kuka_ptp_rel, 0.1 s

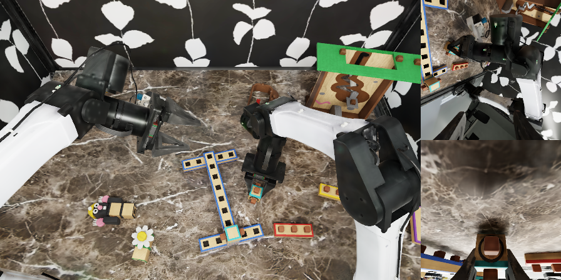R joints 28 122 86 -70 -16 43, 270 -111 29, -37 13 -92, -32 -95 0, 31. L joints -19 90 79 -46 56 -62, 297 54 258, 2 -88 -47, 42 -42 80, 55. Camera 1 5 712, 53 1 -85, 0 -100 -1

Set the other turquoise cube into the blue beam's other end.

R: PTP_REL {A1 -0.09, A2 -2.12, A3 -0.56, A4 -0.04, A5 -0.15, A6 -0.79}
R: GRIP(0.0)
L: PTP_REL {A1 -0.07, A2 0.09, A3 0.16, A4 -0.66, A5 0.69, A6 4.31}
L: GRIP(55.6)
